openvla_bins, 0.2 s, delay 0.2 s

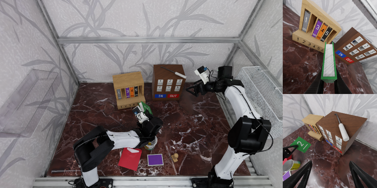R 300 -44 868, -67 -4 74, 69 -41 60, 93. L 25 111 878, -7 -55 83, 79 -54 -29, 22. Camera 889, 0 -64 -77

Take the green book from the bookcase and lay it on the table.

119 136 130 102 126 141 255 135 131 125 129 134 123 0
